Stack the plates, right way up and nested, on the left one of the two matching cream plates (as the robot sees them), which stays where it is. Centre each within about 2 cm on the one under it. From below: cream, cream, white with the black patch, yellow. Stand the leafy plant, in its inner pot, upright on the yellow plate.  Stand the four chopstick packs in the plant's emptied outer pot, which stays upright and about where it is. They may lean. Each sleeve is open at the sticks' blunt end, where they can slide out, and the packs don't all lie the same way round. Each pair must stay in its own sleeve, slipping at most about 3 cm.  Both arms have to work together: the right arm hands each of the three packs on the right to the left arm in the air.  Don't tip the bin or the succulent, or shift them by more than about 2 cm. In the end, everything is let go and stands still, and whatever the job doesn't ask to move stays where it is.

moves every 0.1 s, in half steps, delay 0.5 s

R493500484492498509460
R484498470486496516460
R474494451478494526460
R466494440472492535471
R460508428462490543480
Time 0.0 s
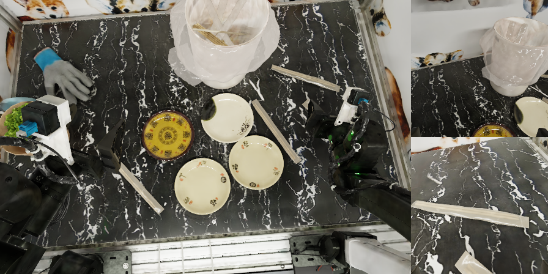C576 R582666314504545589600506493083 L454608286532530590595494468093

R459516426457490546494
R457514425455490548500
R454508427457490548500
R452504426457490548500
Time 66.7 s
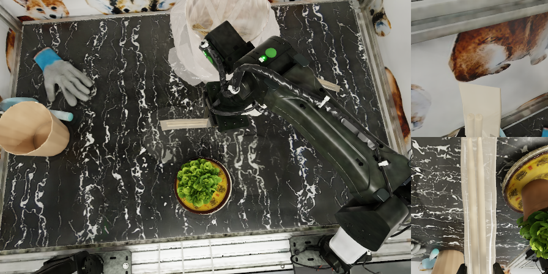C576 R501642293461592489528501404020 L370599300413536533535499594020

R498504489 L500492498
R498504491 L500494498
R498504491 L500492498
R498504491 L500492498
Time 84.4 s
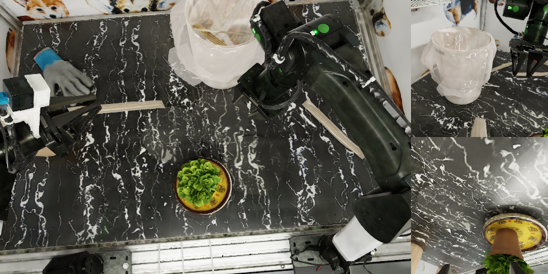C576 R523642302464593491572521434045 L447606292577522560563493422019

R549488521527474500500 L417512497466468513490
R551488521527472498500 L415510494466468513490
R550486523527472498500 L411512493465468513490
R548488523525472497500 L413512494467468511490
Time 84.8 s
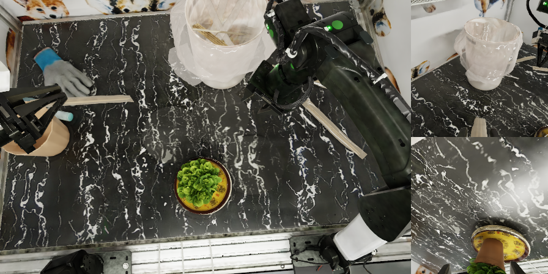C576 R527643304465593493580526447045 L436603295566531568573491432019

R549488521525472497500 L414512492465468511490
R551490521525472497500 L414512490465468511490
R549490521525472497500 L412508491467468511490
R551490521523472497500 L410510489467468509490
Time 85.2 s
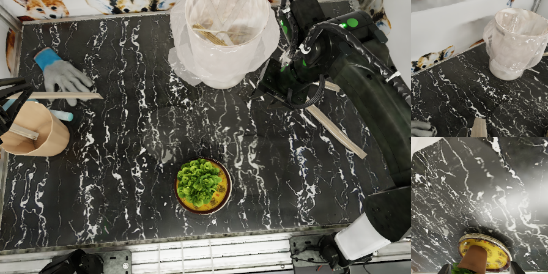C576 R533643308465594496588532465045 L421598297551543575585492447019

R549490521525470497500 L410512489465466509490
R549490521523472497500 L411512487465468509490
R552492523526468495500 L417536497459468510490
R558492527528464494500 L422562504453470508490
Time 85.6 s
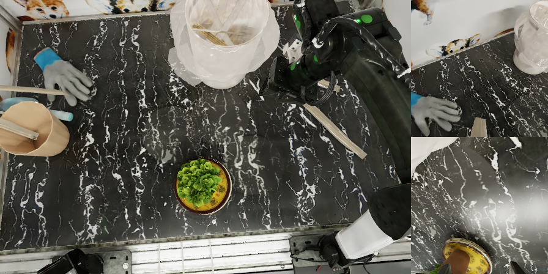C576 R538644310465594499592534480045 L409594300537551577591495459019

R546492522524472495500 L445570499458476503490
R546494522522472494500 L469590500459484501490
R544494524522472494500 L491598502459488499490
R544494524522474494500 L503598507463492500490
